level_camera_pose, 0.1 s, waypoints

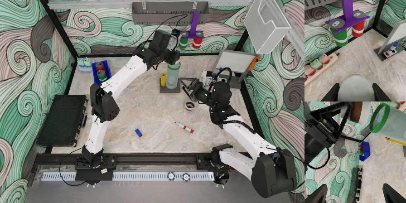R 136 625 460, -73 13 68, 30 94 14, 83. L 102 590 630, 55 53 64, 76 -2 -64, 49. Camera 876, -2 86 51, 100 2 0
R534656365427513568530594514083 L526648407555553564576498436049

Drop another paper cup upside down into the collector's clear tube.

R534656365428513568530594514083 L526654407554555563576500435045
